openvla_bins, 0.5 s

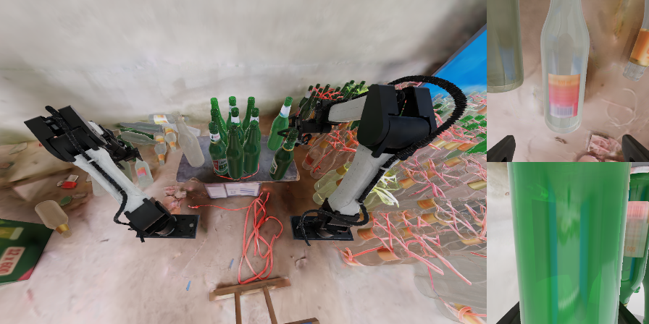R 170 -156 621, -95 -3 31, -20 81 -55, 65. L -614 8 753, -4 51 86, 81 -49 33, 91. Camera 784, 0 -56 -83

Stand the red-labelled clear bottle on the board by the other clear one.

128 128 128 128 128 128 67 122 151 166 107 145 127 249
